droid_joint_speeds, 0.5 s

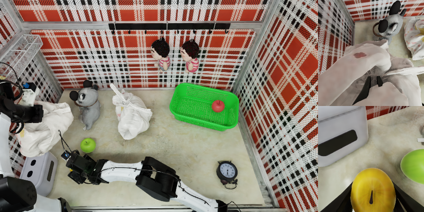R joints 73 144 113 -11 9 8, 215 309 37, 36 65 -67, 87 -49 0, 63. L joints 22 85 97 -70 12 19, 334 408 290, 56 0 -83, 1 -100 0, 15. Camera -121 -64 889, 64 -1 -77, -1 -100 0

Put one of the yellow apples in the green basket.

[-0.08, -0.51, -0.56, 0.02, 0.03, 0.04, 0.44, 0.00, 0.00, 0.00, 0.00, 0.00, 0.00, 1.00]
